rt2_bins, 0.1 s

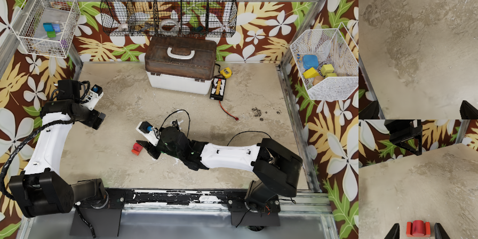R 196 128 183, 40 85 -35, 90 -43 0, 39. L 296 344 176, 44 5 -90, -40 -88 -25, 84. Camera -134 -34 925, 48 3 -87, 2 -100 -2

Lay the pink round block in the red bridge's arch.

0 128 128 126 126 128 128 152 128 128 128 128 128 128 30
